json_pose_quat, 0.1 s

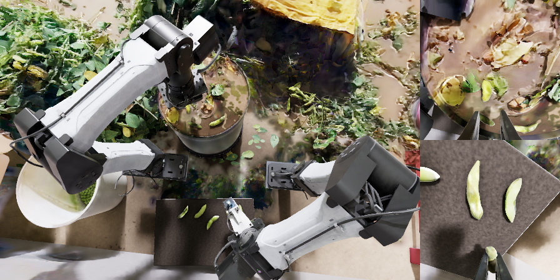R -178 -73 200, 1 2 -100, 58 -82 -1, 10. L 156 116 362, -2 1 -100, 50 -87 -2, 25. Camera -71 5 927, 22 7 -97, 9 -99 -6
{"right": {"position": [-0.178, -0.073, 0.200], "rotation": [0.007, -0.953, -0.302, -0.007], "gripper": 0.010}, "left": {"position": [0.156, 0.116, 0.362], "rotation": [0.007, -0.966, -0.258, 0.009], "gripper": 0.025}}

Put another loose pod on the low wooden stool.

{"right": {"position": [-0.190, -0.073, 0.197], "rotation": [-0.001, -0.954, -0.300, -0.002], "gripper": 0.007}, "left": {"position": [0.160, 0.119, 0.360], "rotation": [0.003, -0.968, -0.250, 0.002]}}
